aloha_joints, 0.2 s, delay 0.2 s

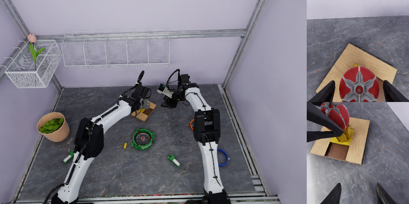R joints 7 143 128 -51 -39 -55, 552 -134 71, 24 66 -71, 94 -35 0, 54. L joints -34 141 124 -33 -21 -23, 550 7 80, 68 -4 -73, -5 -100 0, 75. Camera -106 -60 888, 63 -1 -78, -2 -100 -1
[-0.600, 2.457, 2.156, -0.582, -0.363, -0.401, 0.80, 0.116, 2.496, 2.229, -0.884, -0.679, -0.962, 0.58]

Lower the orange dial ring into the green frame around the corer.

[-0.610, 2.396, 2.105, -0.589, -0.370, -0.410, 0.80, 0.100, 2.367, 2.066, -0.860, -0.648, -0.951, 0.57]
